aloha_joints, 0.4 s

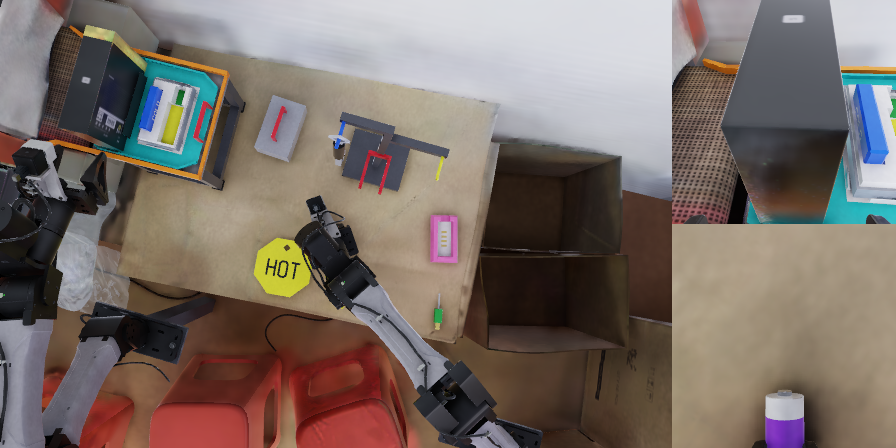R joints 58 137 107 -31 11 18, 327 65 16, 39 29 -87, 59 -81 0, 15. L joints 20 53 44 -14 12 7, 325 485 263, 92 12 -39, 11 -99 -4, 69. Camera 290 26 1010, 6 2 -100, 28 -96 0
[0.346, 0.924, 0.773, -0.240, 0.209, 0.120, 0.75, 1.010, 2.394, 1.863, -0.544, 0.185, 0.317, 0.16]

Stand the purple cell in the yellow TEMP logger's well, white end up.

[-0.115, 0.696, 0.616, -0.200, -0.161, -0.330, 0.50, 1.028, 2.220, 1.875, -0.780, 0.053, 0.078, 0.00]
